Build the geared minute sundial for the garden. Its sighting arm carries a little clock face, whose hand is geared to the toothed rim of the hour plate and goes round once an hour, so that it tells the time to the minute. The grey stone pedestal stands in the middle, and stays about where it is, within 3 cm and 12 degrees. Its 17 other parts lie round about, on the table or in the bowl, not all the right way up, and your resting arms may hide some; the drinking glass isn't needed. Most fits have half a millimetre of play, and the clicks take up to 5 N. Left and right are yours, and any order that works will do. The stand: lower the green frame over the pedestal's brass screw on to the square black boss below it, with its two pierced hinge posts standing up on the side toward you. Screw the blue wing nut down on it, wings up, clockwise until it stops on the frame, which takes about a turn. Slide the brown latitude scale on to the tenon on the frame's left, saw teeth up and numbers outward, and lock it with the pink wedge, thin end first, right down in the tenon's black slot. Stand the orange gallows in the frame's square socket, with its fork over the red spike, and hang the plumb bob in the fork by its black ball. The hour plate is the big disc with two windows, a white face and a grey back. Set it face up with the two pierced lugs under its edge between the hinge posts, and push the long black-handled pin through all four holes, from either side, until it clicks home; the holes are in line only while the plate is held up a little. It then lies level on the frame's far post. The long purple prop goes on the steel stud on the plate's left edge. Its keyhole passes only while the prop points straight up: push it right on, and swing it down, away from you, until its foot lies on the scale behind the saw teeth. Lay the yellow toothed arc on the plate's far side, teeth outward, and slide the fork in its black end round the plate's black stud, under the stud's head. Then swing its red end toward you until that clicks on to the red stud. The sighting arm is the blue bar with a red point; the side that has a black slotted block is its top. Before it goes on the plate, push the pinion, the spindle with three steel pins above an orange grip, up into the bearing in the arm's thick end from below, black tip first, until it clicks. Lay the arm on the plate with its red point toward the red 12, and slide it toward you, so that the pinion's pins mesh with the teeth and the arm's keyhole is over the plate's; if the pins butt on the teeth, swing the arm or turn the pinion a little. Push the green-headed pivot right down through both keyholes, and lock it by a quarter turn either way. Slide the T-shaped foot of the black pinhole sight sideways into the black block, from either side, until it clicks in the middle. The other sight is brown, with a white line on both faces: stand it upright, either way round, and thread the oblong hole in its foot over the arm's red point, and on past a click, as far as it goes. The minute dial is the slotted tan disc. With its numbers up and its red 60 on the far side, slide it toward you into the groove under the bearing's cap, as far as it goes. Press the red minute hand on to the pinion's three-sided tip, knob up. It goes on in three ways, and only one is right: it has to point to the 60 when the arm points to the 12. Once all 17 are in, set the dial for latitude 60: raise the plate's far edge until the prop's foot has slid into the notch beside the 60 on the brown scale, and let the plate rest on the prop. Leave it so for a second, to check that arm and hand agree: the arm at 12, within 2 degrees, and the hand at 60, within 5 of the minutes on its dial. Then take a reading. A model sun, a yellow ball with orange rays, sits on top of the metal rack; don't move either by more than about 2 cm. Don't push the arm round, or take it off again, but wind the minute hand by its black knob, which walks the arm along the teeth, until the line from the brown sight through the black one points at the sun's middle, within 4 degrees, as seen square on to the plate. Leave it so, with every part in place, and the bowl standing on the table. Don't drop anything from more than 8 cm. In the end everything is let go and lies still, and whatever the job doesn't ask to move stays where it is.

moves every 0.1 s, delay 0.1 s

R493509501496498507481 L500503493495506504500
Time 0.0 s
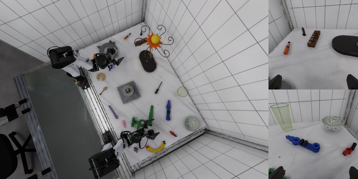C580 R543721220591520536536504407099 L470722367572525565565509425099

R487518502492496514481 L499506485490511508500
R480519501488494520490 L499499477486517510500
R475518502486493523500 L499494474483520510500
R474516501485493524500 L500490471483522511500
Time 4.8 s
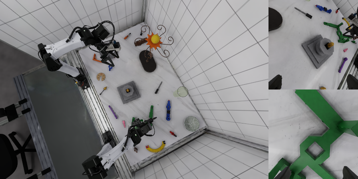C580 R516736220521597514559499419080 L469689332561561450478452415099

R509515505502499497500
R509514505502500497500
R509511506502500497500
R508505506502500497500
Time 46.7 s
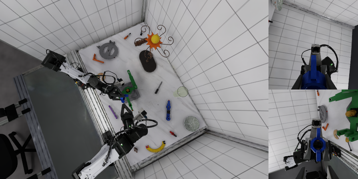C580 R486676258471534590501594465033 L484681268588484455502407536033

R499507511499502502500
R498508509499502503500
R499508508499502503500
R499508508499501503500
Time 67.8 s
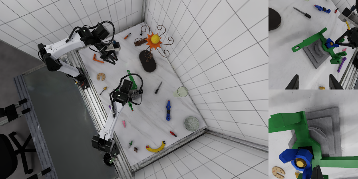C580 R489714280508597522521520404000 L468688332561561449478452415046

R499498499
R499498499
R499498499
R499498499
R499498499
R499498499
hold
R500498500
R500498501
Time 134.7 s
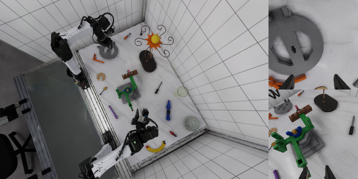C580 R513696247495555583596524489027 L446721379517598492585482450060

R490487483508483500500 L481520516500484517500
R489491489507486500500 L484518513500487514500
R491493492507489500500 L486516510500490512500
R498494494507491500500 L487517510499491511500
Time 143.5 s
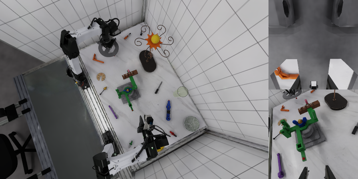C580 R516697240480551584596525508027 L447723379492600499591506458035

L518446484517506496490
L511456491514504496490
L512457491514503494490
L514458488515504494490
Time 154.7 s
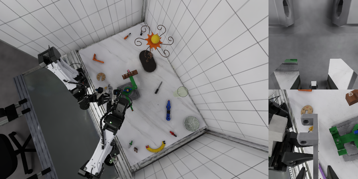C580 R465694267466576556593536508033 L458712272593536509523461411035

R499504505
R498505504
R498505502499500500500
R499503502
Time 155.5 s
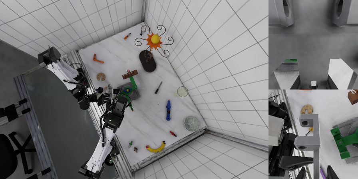C580 R464696268466576555593536508033 L458712272593536509523461411035

R500499501501500500467
R500499500500500500488
R500499500500500500492
R500499500500500500492
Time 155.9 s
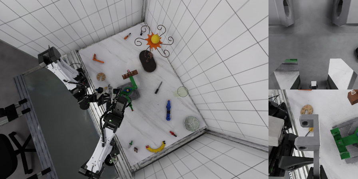C580 R464696268466576555593536508009 L458712272593536509523461411035

R500499500500500500492
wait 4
L500500500500500500514
L500500500500500500514
L500500500500500500513
R499498501
R499497501
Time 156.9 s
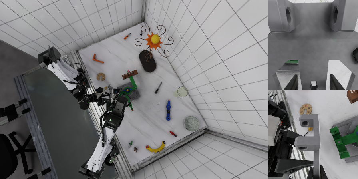C580 R464697268466577554593536507009 L458712272593536509524461411048

R499497501
R506483503506502498492
R512470506509504496492
R515464507511504494492
R518454502513505494492 L489496503502499501500
R519451493513505494492 L478491506504498502500
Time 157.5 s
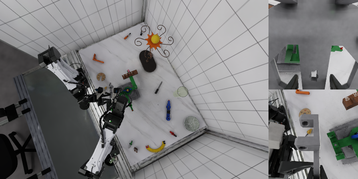C580 R467691270470575559594533506009 L458712272593536509523462411048

R515457490511504495492 L477490507504498502500
R517455480511503497492 L485477505503498502500
R519454472511502498492 L492468502503499503500
R522462466509502501492 L509466500504500504493
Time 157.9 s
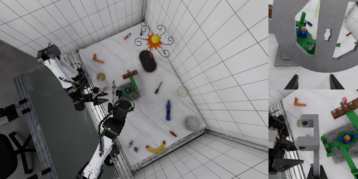C580 R473680266475570567595531502009 L452706271592538508522464409048

R523470466508503500492 L523471502505500505493
R515479467507500502492 L534481503507501507495
R504485476505497503492 L527492501507502507500
R506488478506498504492 L529496497506503506500
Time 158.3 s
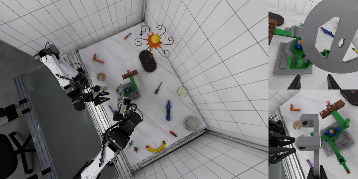C580 R484676256481569570594533494009 L460695273591539511526465410040

R511490478507499505492 L533496497505502505500
R518494476507501507492 L543492499504500504500
R512495482506500506492 L535491496
R511498483506500507492 L535493497501501502500
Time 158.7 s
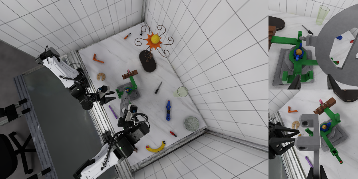C580 R492676248482566573592538488009 L470694274589543515529471409040

R514500481508502508492 L538498499502501502500
R521502475509505509492 L547500502503499503500
R513501483508502507492 L535500499
R511504485508501506492 L534501498502501502500
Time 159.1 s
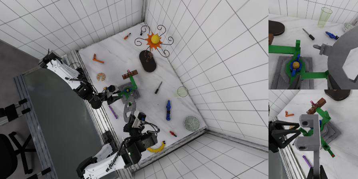C580 R501678240486564576588543480009 L482695276587545519532476408040

R513503485510502506492 L536503499502501502500
R522504479511506506492 L545505502502499502500
R516503485509504505492 L536505501
R515504488510503503492 L534507500502500502500
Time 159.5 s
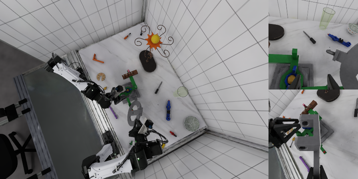C580 R509681233490560579585547475009 L492697277586546522535480408040

R517505487511504501492 L536508500502500502500
R524508483512506501492 L543510502502499502500
R522506487510505500492 L535511502
R520510489510504500492 L534514502502500502500
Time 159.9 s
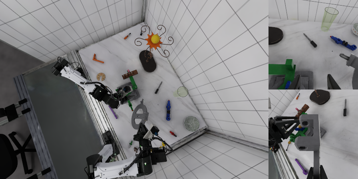C580 R517685227495557582581550470009 L502700279584548526537484408040

R518514488510505500492 L536514502502500502500
R521519484510507501492 L544517503502499502500
R517514487509505500492 L534515503
R510514494508503500492 L533518503501499502500
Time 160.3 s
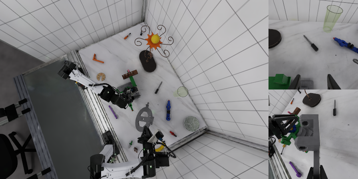C580 R523693221501555584578552465009 L512705280582549529539489409040

R503515499507501501492 L535520503501500502500
R500519499507501504492 L542523503502499502500
R500511499506501503492 L542531506502499503500
R500503500506500501492 L540534506502499503500
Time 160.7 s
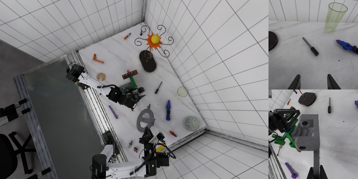C580 R524700220501555584576554464009 L522711281580550532541492409040

R499496502507500500492 L538534505502499502500
R497494503507500500492 L538534505501499501500
R497494503507500501492 L537535505501499501500
R496494503506500501492 L534534505
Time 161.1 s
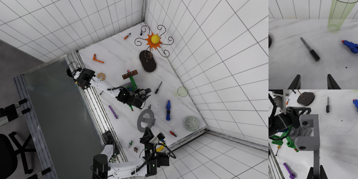C580 R525700220502555584576553464009 L532721282578552535543496410040

R496493503506500501492 L524526504
R495493503507500501492 L519524504500500500500
R495493503507500502492 L517521503
R495493503507500502492 L518521502
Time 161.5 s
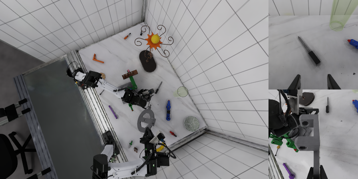C580 R525700220502555584577553464009 L537728283577552536543498410040

R495493503507500502492 L515523504499500500500
R495493503506500502492 L513520505
R495493503507500502492 L511517504499500501500
R495493503507500502492 L510515502499500502500
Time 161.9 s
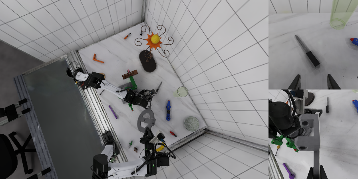C580 R525700220502555584577553464009 L539732284577552537544499410040

R495493503507500502492 L509514502
R495493503506500502492 L506517503
R495493503507500502492 L504522504500500503500
R495494502506500501492 L504525504500499504500
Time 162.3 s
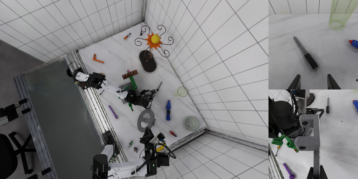C580 R525700220502554584577553464009 L540732283577552537544498410040

R496494502505500501492 L504524504500499504500
R496495502505499501492 L504520504
R496494502505499501492 L503514505
R497494502505499500492 L504511505
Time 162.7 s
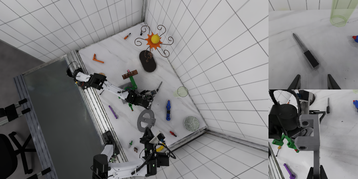C580 R525700220502553585577554465009 L540735283576553537544500410040

R497494502505500501492 L504511505
R497494502505500501492 L504511504
R497494502505500501492 L504511504
R497494502505500501492 L504511504
R497494502505500501492 L504511505
R497494502505500501492 L504511504
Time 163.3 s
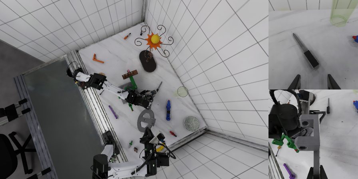C580 R525700220502553585577554465009 L541735283576553537544500410040

R496495502504500501492 L503511504
R496497502 L502510504
R497498501 L502510503
R497498501 L502510503
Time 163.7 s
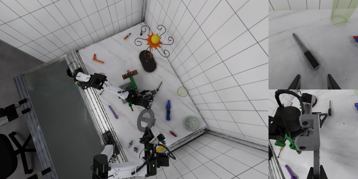C580 R525699221502550587576555466009 L541736283576553537544500410040

R497498501 L502510503
R497499500 L502510503
R498499500 L502510503
R497499500 L502508503
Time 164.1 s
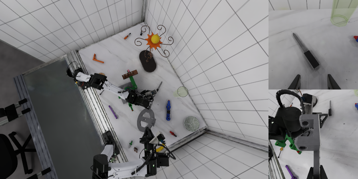C580 R525699221502550587576555467009 L541737284575554537544500410040

R498499500 L501505502
R498499500
R498499500 L501498499
R498499500 L501498499
